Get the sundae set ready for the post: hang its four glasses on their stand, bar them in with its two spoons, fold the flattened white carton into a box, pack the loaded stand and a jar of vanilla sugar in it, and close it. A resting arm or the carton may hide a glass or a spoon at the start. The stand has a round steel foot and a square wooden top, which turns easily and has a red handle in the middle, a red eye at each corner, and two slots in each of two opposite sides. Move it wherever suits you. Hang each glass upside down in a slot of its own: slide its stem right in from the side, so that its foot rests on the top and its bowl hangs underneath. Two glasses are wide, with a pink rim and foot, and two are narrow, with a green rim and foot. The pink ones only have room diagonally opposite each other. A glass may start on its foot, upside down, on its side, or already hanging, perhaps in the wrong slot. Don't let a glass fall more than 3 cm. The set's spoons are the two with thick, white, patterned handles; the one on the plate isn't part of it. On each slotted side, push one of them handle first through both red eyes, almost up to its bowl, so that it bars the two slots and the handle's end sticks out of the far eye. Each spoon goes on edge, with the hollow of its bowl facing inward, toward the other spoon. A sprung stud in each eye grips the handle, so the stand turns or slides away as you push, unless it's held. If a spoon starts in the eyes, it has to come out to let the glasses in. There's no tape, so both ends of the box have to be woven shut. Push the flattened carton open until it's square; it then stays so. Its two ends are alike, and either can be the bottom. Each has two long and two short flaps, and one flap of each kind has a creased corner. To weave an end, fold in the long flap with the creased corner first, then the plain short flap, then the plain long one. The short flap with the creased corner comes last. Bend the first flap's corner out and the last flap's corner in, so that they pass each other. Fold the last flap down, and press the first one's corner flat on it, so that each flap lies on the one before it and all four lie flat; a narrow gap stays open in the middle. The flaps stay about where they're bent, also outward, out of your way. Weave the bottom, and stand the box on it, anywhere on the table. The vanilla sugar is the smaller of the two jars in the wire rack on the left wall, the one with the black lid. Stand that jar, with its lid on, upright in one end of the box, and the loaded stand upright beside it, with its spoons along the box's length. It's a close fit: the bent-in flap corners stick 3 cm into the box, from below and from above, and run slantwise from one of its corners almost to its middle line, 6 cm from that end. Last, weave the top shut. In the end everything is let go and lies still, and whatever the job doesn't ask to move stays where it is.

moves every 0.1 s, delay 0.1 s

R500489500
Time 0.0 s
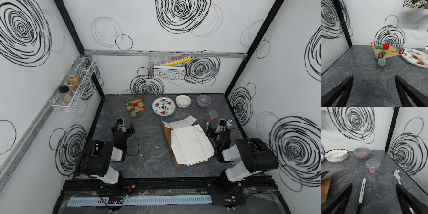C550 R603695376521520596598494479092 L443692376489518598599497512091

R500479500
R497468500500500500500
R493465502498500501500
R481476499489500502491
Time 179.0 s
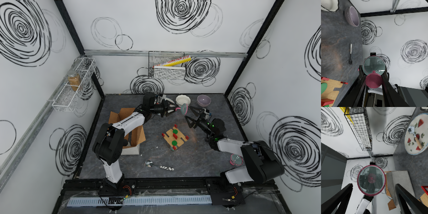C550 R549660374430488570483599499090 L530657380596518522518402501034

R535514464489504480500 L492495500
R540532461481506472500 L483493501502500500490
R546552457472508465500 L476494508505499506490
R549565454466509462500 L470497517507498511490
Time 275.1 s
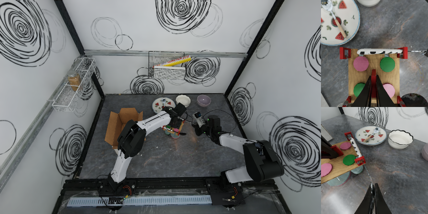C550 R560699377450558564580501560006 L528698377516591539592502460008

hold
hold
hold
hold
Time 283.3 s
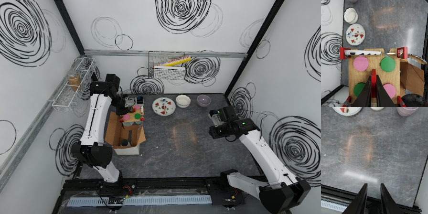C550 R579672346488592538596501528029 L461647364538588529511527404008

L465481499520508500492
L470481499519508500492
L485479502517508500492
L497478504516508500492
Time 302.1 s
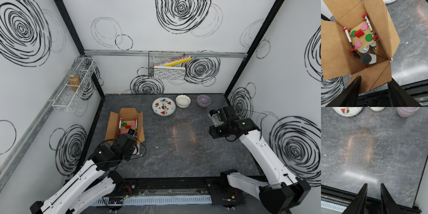C550 R579672346488591539596501528029 L457678327497581558593524472057

L504500503499482484500
L504500504498482484494
L504499504498482484494
L502499505498482484485
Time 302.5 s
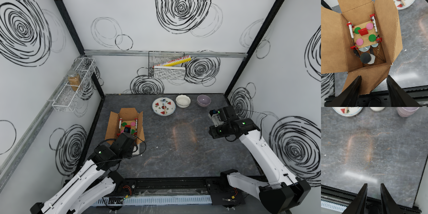C550 R579672346488591539596501528029 L456679328496581558599512489052

L499497505499482484488
L498496504500485486484
L497496503500489489489
L498496501500493492494
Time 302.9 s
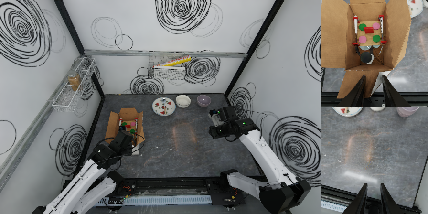C550 R579672346488591539596501528029 L455678329497582557600500505031

L500497501500496495500
L502497500500499497500
L502497500
L502489494500500498508
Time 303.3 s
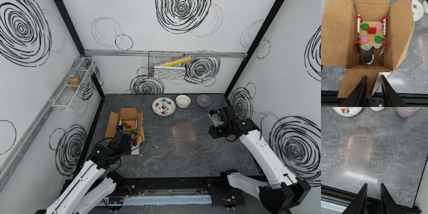C550 R579672346488591539596501528029 L454678329497582557600497509031

L503481488500500498508
L502474483499500498512
L499474481499500499508
L495485485498498501505
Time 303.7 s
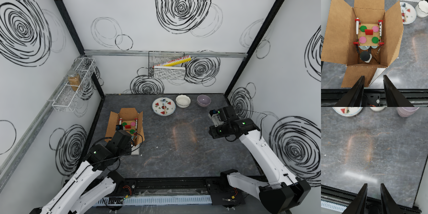C550 R579672346488591539596501528029 L456671326501581559600493507045

L494496489497498502500
L493502494497498503500
L495501496498498502500
L497500498
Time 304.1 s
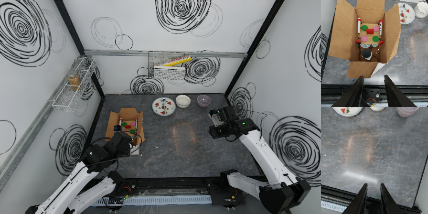C550 R579672346488591539596501528029 L455670324500582558599494508046

L498500498
hold
hold
hold
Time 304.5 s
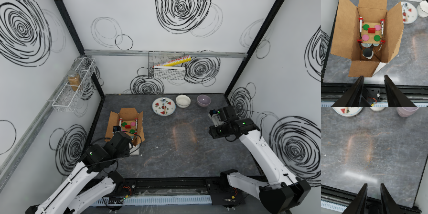C550 R579672346488591539596501528029 L455670323499582557599495510046

hold
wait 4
L510497504500500501494
L520495507499500502494
L535493514499500504484
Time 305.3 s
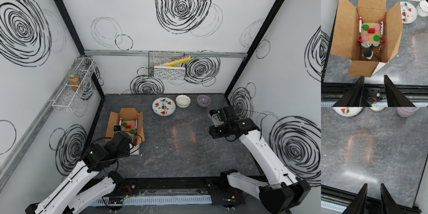C550 R579672346488591539596501528029 L458669324499583556600496507041

L542493519499497505487
L544497530499495508482
L543501541499494510488
L537509553499494511486
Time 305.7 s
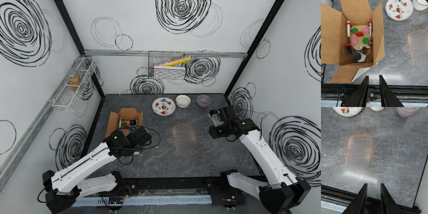C550 R579672346488591539596501528029 L473668332490585552600508506018

L533513560499496512492
L521518565500497511493
L514520567500500511500
L501524563500501509500
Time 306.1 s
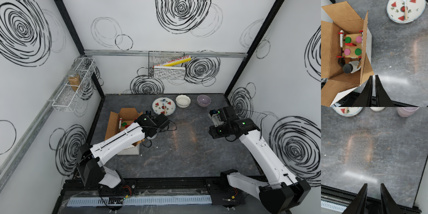C550 R579672346488591539596501528029 L483676352476585547597522511004

L494526559500503507500
L489518547501503505496
L488511537502504503500
L485497523502504502500
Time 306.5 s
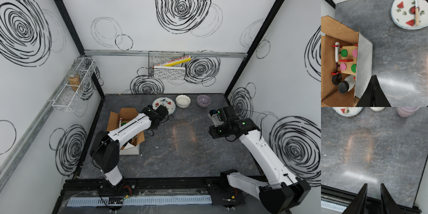C550 R579672346488591539596501528029 L480684367470584545595528511000

L480487512502503501500
L475483505
L472478500
L468480498
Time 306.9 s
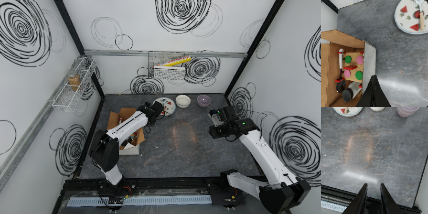C550 R579672346488591539596501528029 L474681371470583547595529510000

L466487495
L465499493498502501500
L466508492497503501500
L469515493497503501500
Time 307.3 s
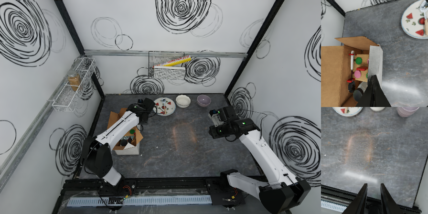C550 R579672346488591539596501528029 L464677370470582549595528512000

L471520494497503501500
L477525495498503501500
L481528496
L487528497
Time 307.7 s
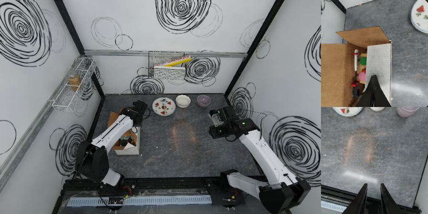C550 R579672346488591539596501528029 L457683369470582548595529510000

L492526497
L495518497
L496514496
L497514495496501499500
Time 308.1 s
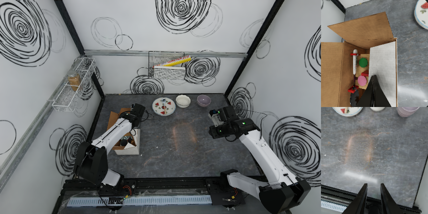C550 R579672346488591539596501528029 L455686370470581550595529510000

L497514494495501499500
L497515493495501499500
L497514493495501499500
L497514493495501499500
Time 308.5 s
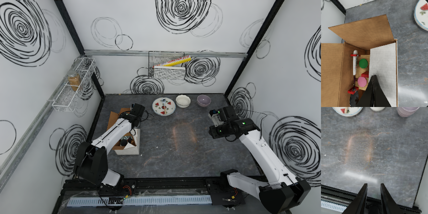C550 R579672346488591539596501528029 L455686371470580551595528511000

L497514492494501500500
L497514492494500500500
L498513491494500500500
L498513491494500500500
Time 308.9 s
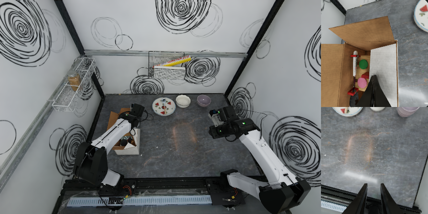C550 R579672346488591539596501528029 L455686371471580552595528511000

L498513491494500501500
L498513491494500501500
L498513491494500501500
L498513491494500501500
L498503488494500501500
L498493486494501501500
L497479489493501499500
L497466493492501497500
L497453507492502492500
L498446519492504489500
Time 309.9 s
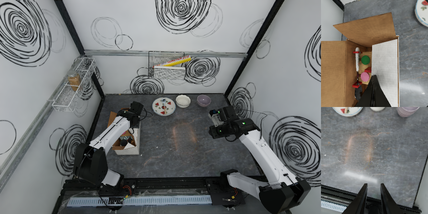C550 R579672346488591539596501528029 L454680370473585545596526508000

L498455529490506483500
L499466531489509479500
L502480528490510477500
L506488525492511477500
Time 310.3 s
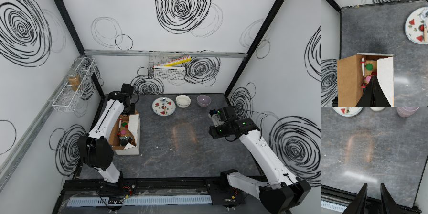C550 R579672346488591539596501528029 L450668383490592538599508506000

L509493526493511476500
L509494532495511474500
L508504534494509475500
L508513531493508476500
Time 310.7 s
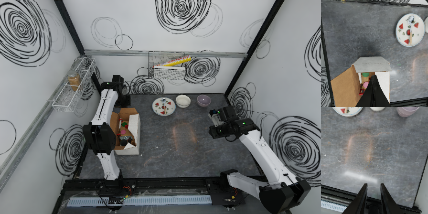C550 R579672346488591539596501528029 L448670394514594530599485501000

L510521522492507480500
L511523517493506483500
L511512500496505488500
L510499488500504492500
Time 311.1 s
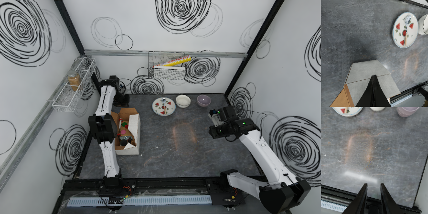C550 R579672346488591539596501528029 L448681399530593518595469501000

L508489477503503495500
L506480472505502497500
L505475473509502498500
L504478475509501499500
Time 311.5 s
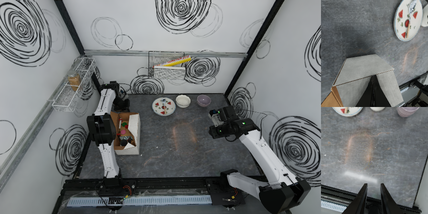C550 R579672346488591539596501528029 L450683390534593515594466500000

L504491475507501499500
L504501476505501499500
L503510481504501499500
L503512488505501500500
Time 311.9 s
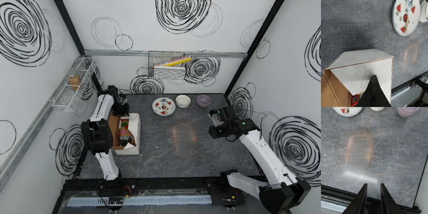C550 R579672346488591539596501528029 L451686381535592516594465500000

L502512495506501500500
L502514499505501500500
L501514500
L502513500
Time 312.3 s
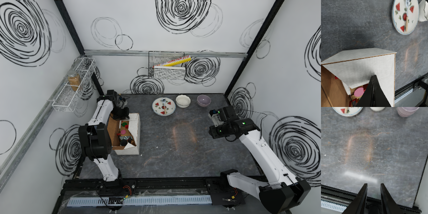C550 R579672346488591539596501528029 L451687380536590523593463498000

L500506497497502502500
L498498495497502502500
L496492493497501503500
L496485493498501502500
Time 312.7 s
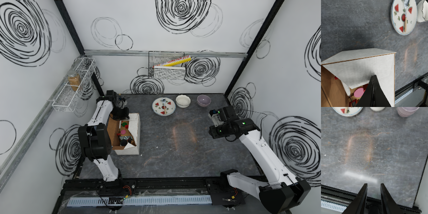C550 R579672346488591539596501528029 L451687379536590522593463498000

L496486495
L497487499
L498489502
L499489504503501502500
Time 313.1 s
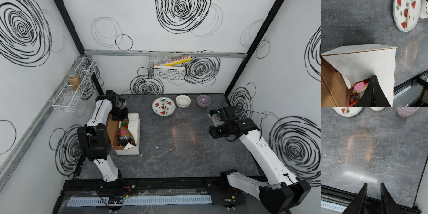C550 R579672346488591539596501528029 L450686376536591518593463499000

L499489505503501502500
L499489505503501502500
L500491504503501501500
L501495502
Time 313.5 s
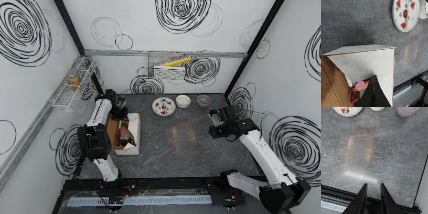C550 R579672346488591539596501528029 L450684377535592519593464498000

L501498501
L501498501
L501498501
hold
hold
